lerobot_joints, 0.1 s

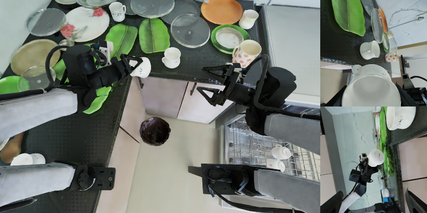R joints -5 84 21 44 -65 80, 308 -132 144, 47 87 -13, -16 -6 -99, 91. L joints -9 89 35 26 36 -51, 377 100 123, 62 -69 -37, -6 -51 86, 70. Camera 54 -3 553, 36 2 -93, 2 -100 -1
{"right_j1.pos": -4.8, "right_j2.pos": 84.4, "right_j3.pos": 21.2, "right_j4.pos": 44.3, "right_j5.pos": -64.9, "right_j6.pos": 79.5, "right_grip.pos": 99, "left_j1.pos": -8.9, "left_j2.pos": 88.9, "left_j3.pos": 35.3, "left_j4.pos": 26.4, "left_j5.pos": 36.2, "left_j6.pos": -50.7, "left_grip.pos": 76}

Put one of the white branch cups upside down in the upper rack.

{"right_j1.pos": 1.7, "right_j2.pos": 81.9, "right_j3.pos": 19.7, "right_j4.pos": 51.4, "right_j5.pos": -65.9, "right_j6.pos": 95.5, "right_grip.pos": 100, "left_j1.pos": -17.6, "left_j2.pos": 85.4, "left_j3.pos": 29.2, "left_j4.pos": 39.7, "left_j5.pos": 38.7, "left_j6.pos": -77.8, "left_grip.pos": 71}
